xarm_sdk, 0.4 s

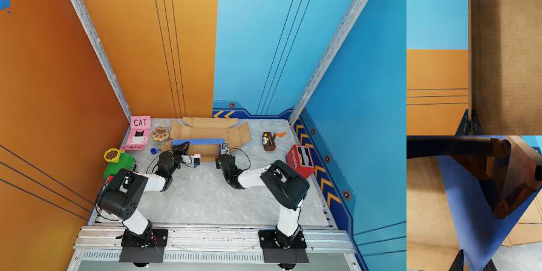R 407 -61 79, 92 10 -39, 12 -99 4, 20. L 403 131 177, 89 -45 -5, -6 0 -100, 2. Camera -123 40 882, 64 1 -77, 1 -100 0
right.set_servo_cartesian([406.7, -60.7, 79.4, 174.3, -67.1, 12.4])
right.set_gripper_position(183)
left.set_servo_cartesian([403.0, 130.8, 176.7, -92.9, -1.7, -116.7])
left.set_gripper_position(23)

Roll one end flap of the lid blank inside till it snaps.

right.set_servo_cartesian([419.7, -58.9, 98.1, 180.6, -70.0, -1.9])
right.set_gripper_position(138)
left.set_servo_cartesian([399.8, 123.6, 177.7, -92.9, -1.6, -118.6])
left.set_gripper_position(0)
